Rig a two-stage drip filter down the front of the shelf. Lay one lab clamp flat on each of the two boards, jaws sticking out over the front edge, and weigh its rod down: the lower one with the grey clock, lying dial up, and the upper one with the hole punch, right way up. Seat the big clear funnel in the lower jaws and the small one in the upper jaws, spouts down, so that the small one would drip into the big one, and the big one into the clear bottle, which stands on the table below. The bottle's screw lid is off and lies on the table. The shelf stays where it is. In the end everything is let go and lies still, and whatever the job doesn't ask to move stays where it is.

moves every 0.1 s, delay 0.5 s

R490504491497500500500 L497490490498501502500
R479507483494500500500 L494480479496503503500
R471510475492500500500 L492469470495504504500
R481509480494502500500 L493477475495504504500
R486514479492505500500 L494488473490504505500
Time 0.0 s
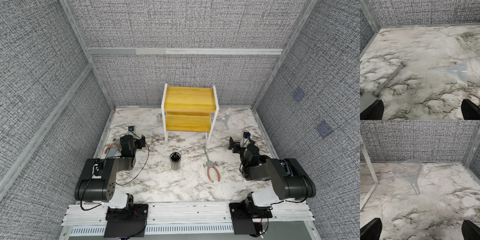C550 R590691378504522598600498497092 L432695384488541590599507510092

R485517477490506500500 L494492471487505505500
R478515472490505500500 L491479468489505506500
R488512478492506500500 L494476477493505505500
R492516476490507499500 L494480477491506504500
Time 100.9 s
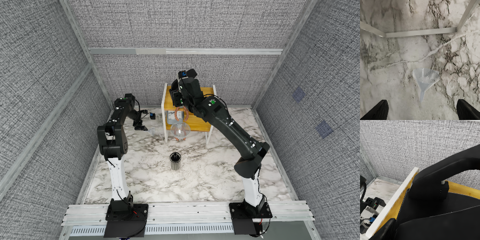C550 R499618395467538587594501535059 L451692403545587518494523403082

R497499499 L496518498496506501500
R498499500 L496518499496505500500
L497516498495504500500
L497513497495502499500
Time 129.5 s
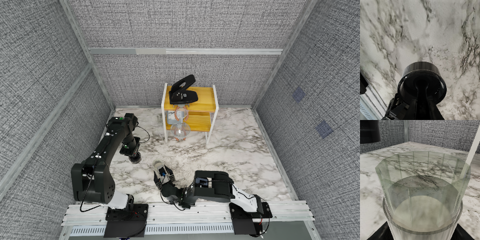C550 R473710338453516587588495548061 L440684345500600496523504597014

R539486524502518508490 L492536517506500500490
R527486518502513508490 L494526516506501501490
R521487518502510508490 L496514514506501501490
R516488517502508509490 L498507512506501501490
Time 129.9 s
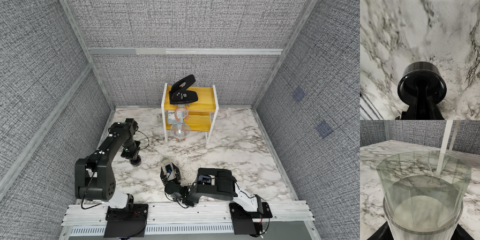C550 R484710343466516593593493535061 L439695346500600495522504597014

R515489518502508508490 L498505508505501501490
R514490518502507508490 L498505506503501500490
R510491516502505508490 L498505504503501500490
R506492515502503507490 L498504504
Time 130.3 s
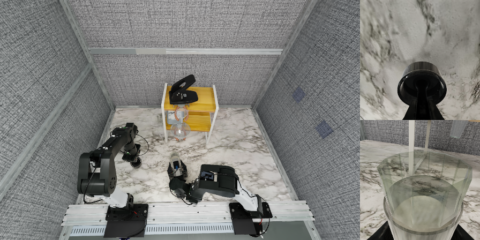C550 R495710348480515597597492521061 L437704347500600496521504598014

R503493514502502507490 L498503502
R501494514502501507490 L499501502
R499495514502500507490
R497496512502499507490
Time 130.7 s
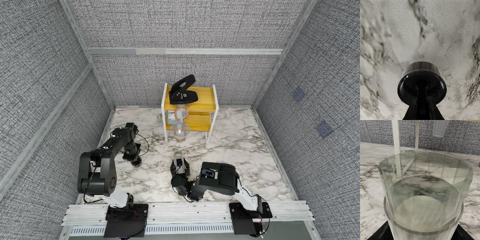C550 R500710352486515598599493515061 L437705349500600499521501598014

R495496510502499507490
R494495508502498506490
R493495506501498506490
R493495506501498506490
